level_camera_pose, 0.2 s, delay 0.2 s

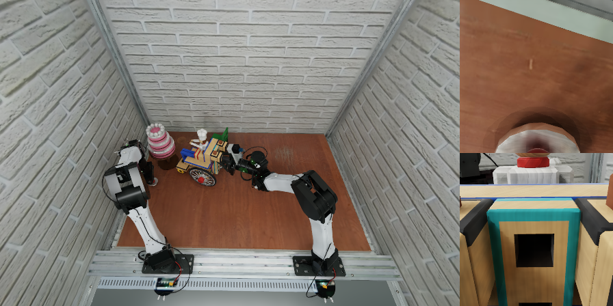R -41 690 515, -94 -4 34, 34 1 94, 31. L -396 851 489, 0 100 1, -26 -1 97, 37. Camera 889, 1 79 62, 100 -1 0
R490672379406496534534501594031 L401713372500600501474499597037

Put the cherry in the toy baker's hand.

R490672379406495534534501594000 L401714372500600501476499597036
